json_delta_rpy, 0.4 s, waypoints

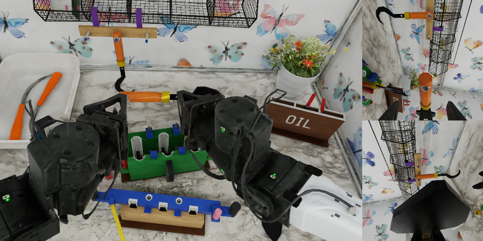R 350 -42 298, 89 42 -20, -22 -1 -98, 12. L 306 72 303, 94 -26 -22, 22 -4 98, 59. Camera 1 -4 698, 59 -7 -80, -3 -100 6

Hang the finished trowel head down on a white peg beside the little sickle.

{"right": {"position": {"x": 0.2, "y": 0.5, "z": 0.6}, "rotation": {"roll": 0.2, "pitch": -0.1, "yaw": 0.3}, "grip": 0.00}, "left": {"position": {"x": 2.4, "y": -4.8, "z": 6.4}, "rotation": {"roll": -2.0, "pitch": -0.2, "yaw": 1.8}, "grip": 0.62}}
